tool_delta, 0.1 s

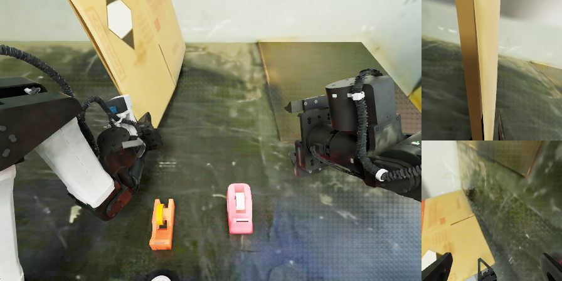R 165 356 359, -24 56 80, 16 83 -53, 94. L -169 412 468, 4 1 100, 97 -25 -3, 10. Camera 515, -1 73 68, 100 1 0

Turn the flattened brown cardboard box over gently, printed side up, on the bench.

R500500500500500500500 L500490501503497460490
